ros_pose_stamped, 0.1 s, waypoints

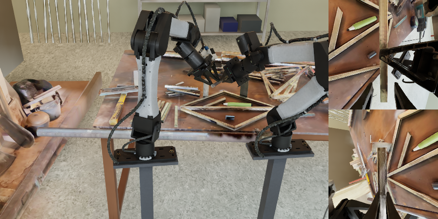R 267 -89 155, 64 41 -65, -46 -47 -75, 11. L 238 -43 162, -18 -66 -73, -52 -56 64, 36. Camera -933 259 710, 87 -8 -49, -10 -100 0
right_pose: {position: {x: 0.2668, y: -0.0891, z: 0.1554}, orientation: {x: -0.826, y: 0.376, z: -0.229, w: 0.352}}
right_gripper: {position: 0.0114}
left_pose: {position: {x: 0.2385, y: -0.0432, z: 0.1621}, orientation: {x: 0.883, y: -0.289, z: 0.019, w: 0.370}}
left_gripper: {position: 0.0358}

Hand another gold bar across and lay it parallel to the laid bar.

right_pose: {position: {x: 0.2668, y: -0.0891, z: 0.1554}, orientation: {x: -0.825, y: 0.379, z: -0.225, w: 0.353}}
right_gripper: {position: 0.0000}
left_pose: {position: {x: 0.2409, y: -0.0394, z: 0.1661}, orientation: {x: 0.885, y: -0.283, z: 0.016, w: 0.370}}
left_gripper: {position: 0.0359}
